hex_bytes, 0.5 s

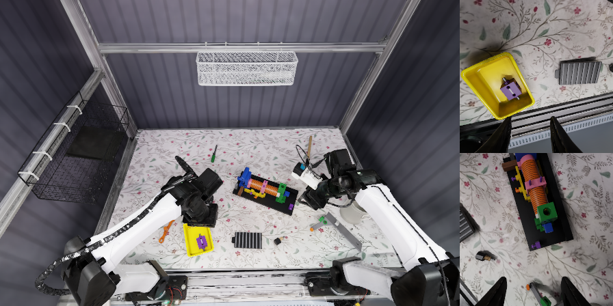R 267 702 380, -35 89 30, 64 0 76, 60. L -75 720 288, 17 98 7, 98 -16 -12, 42. Camera 872, 0 78 63, 100 0 0

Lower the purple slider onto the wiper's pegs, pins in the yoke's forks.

6ED7CB7027558BF8A15D87B26EA9E28AD61F4E58CE
